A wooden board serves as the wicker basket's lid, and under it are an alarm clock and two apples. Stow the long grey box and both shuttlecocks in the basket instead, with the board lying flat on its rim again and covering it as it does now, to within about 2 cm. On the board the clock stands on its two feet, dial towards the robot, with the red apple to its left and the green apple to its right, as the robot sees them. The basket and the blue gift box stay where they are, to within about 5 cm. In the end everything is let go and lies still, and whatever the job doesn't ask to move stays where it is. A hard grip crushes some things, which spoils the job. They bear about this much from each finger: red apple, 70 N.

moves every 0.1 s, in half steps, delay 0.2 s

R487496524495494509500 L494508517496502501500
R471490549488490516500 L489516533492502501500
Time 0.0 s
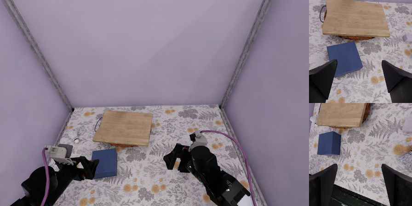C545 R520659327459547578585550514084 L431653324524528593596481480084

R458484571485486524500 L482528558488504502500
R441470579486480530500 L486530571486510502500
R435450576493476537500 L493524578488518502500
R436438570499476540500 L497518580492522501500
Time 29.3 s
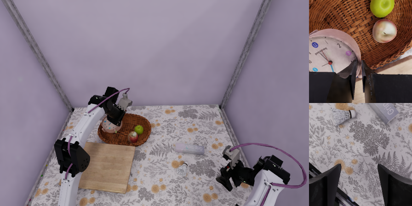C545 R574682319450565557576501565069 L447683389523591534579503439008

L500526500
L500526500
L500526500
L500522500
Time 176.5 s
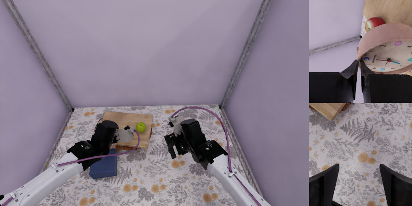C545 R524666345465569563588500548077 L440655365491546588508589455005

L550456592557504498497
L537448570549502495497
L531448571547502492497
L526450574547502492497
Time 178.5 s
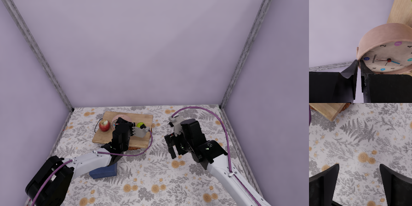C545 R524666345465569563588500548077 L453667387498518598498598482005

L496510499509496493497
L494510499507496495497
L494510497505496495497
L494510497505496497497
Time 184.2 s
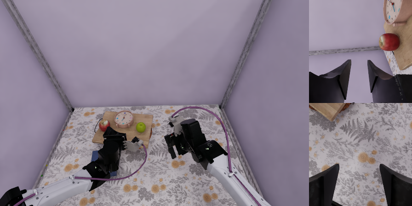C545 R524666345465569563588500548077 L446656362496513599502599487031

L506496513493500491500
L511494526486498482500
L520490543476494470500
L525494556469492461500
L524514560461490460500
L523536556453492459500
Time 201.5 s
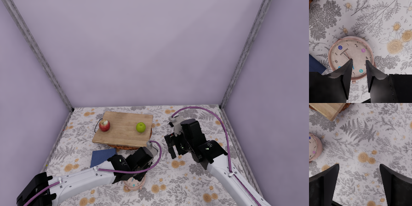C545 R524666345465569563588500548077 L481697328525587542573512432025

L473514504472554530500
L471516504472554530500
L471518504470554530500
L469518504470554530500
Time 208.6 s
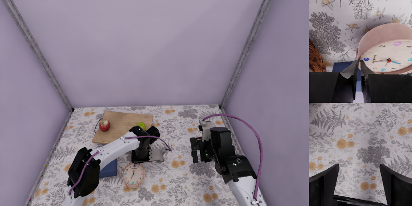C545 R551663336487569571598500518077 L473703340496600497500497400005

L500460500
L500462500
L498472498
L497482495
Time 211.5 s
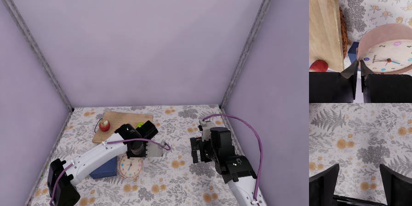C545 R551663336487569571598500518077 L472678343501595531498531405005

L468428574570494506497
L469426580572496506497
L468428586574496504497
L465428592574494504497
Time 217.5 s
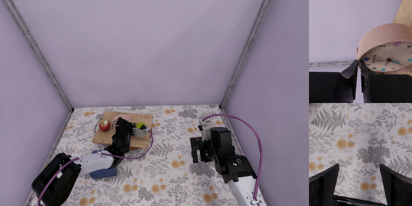C545 R551663336487569571598500518077 L453667388497509600501600491005

L499508504498500500495
L499510504
L500510502
L500510502
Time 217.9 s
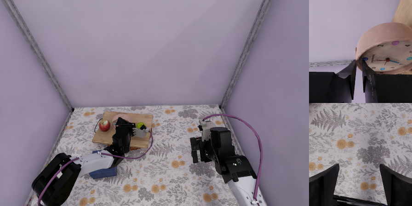C545 R551663336487569571598500518077 L453668388497510599500600490010

L500512502
L500510502
L500510502
L500510502
L500510502
L500510502
L500510502
L500510502
L500510502
L500510502
L499506504
L499504504
L499500504
L499498504
L499496504498500502507
L499494504498500502507
L499492504498500500510
L499486504500500498505
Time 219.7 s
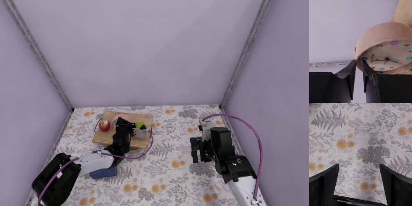C545 R551663336487569571598500518077 L453669388497512599499599488017

L499484504
L499480504
L499480504
L499480504505500497500
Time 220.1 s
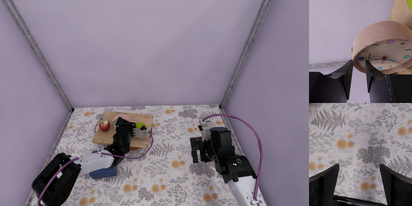C545 R551663336487569571598500518077 L453669388496513599498599487023

L500482502505500497500
L500484500
L500484500
L500484500
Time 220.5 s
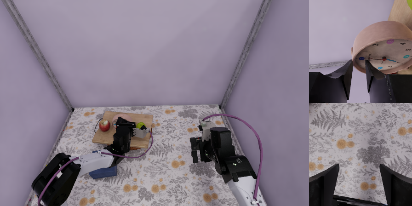C545 R551663336487569571598500518077 L453669388496514599498599486023

L500484500
L502484500
L502486500
L502486500
L502486500
L502486500
L502486500
L502486500
L502486500
L502486500
L502488500
L502488500
L502488500
L502488500
L502488500
L502488500
L500488500
L500488500
L502488500
L502490500
L500490502
L502490500
L500490500
L500490500
L500492502
L500494502
L502496502
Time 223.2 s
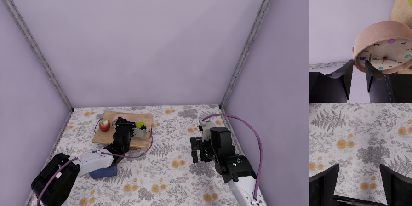C545 R551663336487569571598500518077 L453669388496514599498599486022

hold
hold
hold
hold
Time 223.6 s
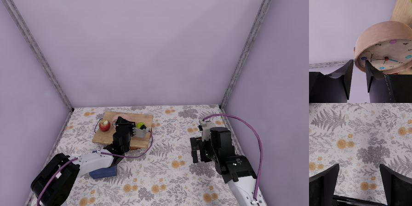C545 R551663336487569571598500518077 L453668388496513599499599487022

hold
hold
hold
hold
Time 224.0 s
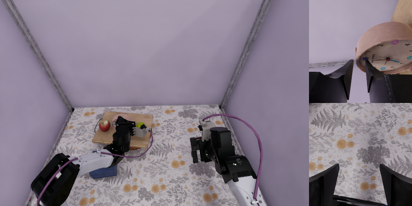C545 R551663336487569571598500518077 L453668388496512599499599488022

L500498500
L500494500
L499492496
L499492492
L498496486
L499496480
L498498469
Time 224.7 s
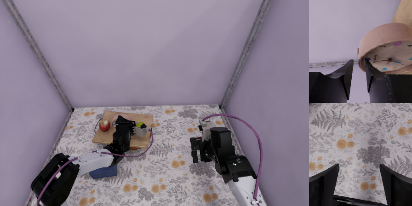C545 R551663336487569571598500518077 L453666388496511599500599489022

L497504461
L498506443495500503500
L498502429
L490490414
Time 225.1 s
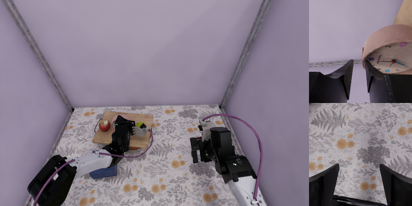C545 R551663336487569571598500518077 L454665385498511599500599489022

L481480404
L475480420498494502500
L470476427500492502500
L468482437498492502500
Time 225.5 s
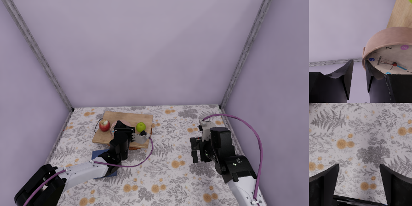C545 R551663336487569571598500518077 L455662375500512599499599488022

L468492439495492503500
L469498445495492505500
L475506460495492505500
L480512467495494505500
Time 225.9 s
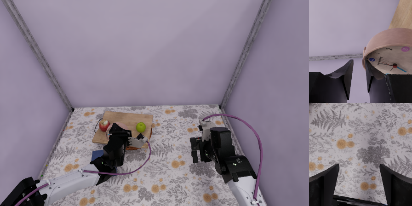C545 R551663336487569571598500518077 L452655367499510599500599490022

L480516471493494505500
L480516471493496505500
L482510469495496503500
L482508471495496503500
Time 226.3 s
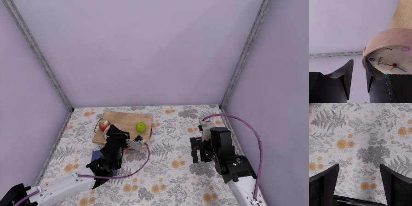C545 R551663336487569571598500519077 L450653362499511599500599489022

L484512472495494505500
L483514473495494505500
L485518478495494505500
L484520482495496505500
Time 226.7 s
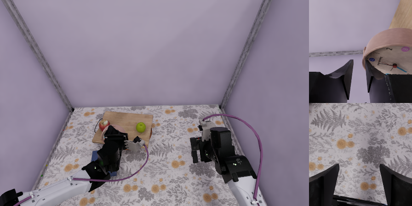C545 R551663336487569571598500519077 L449651360499510599501599490022

L486522486495496505500
L487522488495496505500
L489522490495496505500
L489522490495496503500
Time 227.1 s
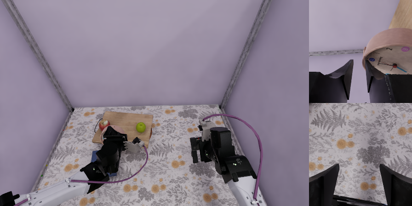C545 R551663336487569571598500519077 L449651359498510599500599490022

L491518491495496503500
L493510493
L497502495
hold
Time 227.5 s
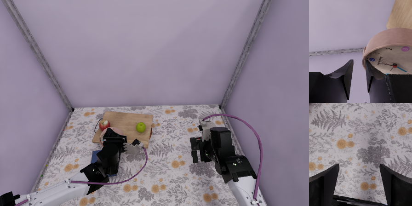C545 R551663336487569571598500519077 L448654358497513599498599487022

hold
hold
hold
hold
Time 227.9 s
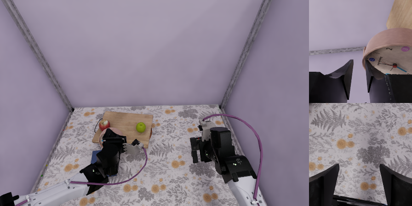C545 R551663336487569571598500519077 L447653357496512599499599488022

L502502502492500501492
L502502502484500500492
L502500502478500499490
L504488503474502496495
L508480503476502495494
L508484501478504495500
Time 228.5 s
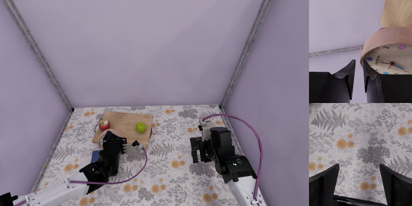C545 R551663336487569571598500519077 L447656357495520598497598479013

L504492503484502498500
L502496502488502498500
L501492504492502497500
L503484506
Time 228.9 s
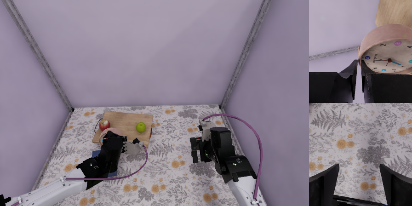C545 R551663336487569571598500519077 L448655356496529595498595470007

L503478510
L503478510
L501488506
L500496502500500500494
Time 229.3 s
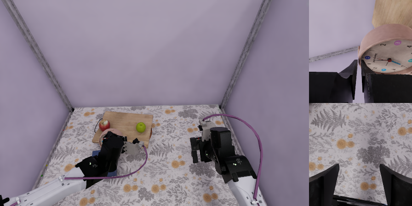C545 R551663336487569571598500519077 L448654357497532595499595468007

L500502500500500502494
hold
hold
hold
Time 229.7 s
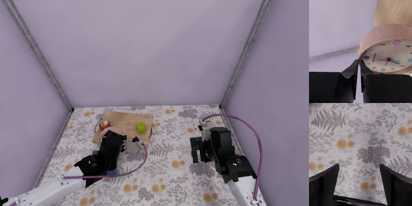C545 R551663336487569571598500519077 L448654357497532595499595468004

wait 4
L500502514
L500504526
L505506549
L513508570
L522506586
L530504593504504499498
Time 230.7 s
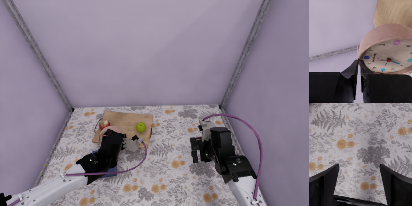C545 R551663336487569571598500519077 L447656362494533594499594467004

L527498570505506497497
L529498571506506497497
L528498575506506497497
L528502578508506497497
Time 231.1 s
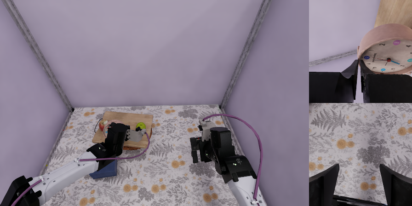C545 R551663336487569571598500519077 L449658373494534594499594466004

L526508572510506497497
L519512549514508498498
L519506535521508497497
L515500522525508495498
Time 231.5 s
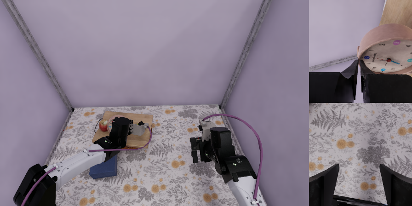C545 R551663336487569571598500519077 L452662384494533594498594467004

L511508512527506496497
L505522505524506499497
L503528505524506499498
L504522503522506499497
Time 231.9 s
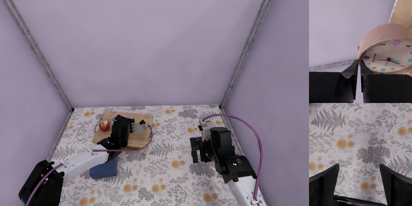C545 R551663336487569571598500519077 L453661386497522598501598478004

L504514501524506499497
L502508500520506499497
L502508500518504498497
L502514498512504500498
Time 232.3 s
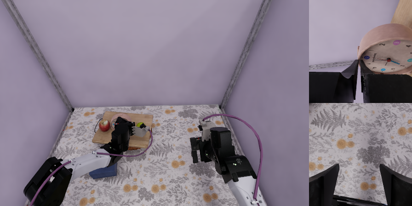C545 R551663336487569571598500519077 L453664386498513599500599487004

L500520498508504499497
L500528498
L501530496
L500534498
